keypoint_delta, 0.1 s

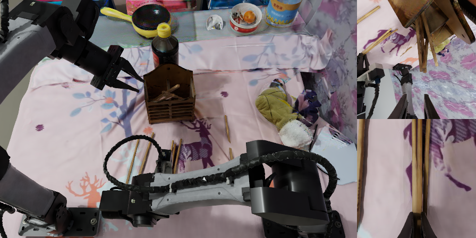R -41 704 167, 10 92 38, 99 -5 -14, 12. L -102 492 367, 72 69 -7, 47 -41 78, 23. Camera 733, -1 87 49, 100 1 0

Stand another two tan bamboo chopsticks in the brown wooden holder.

R515392506489501495465507495 L515503440455544501439540526
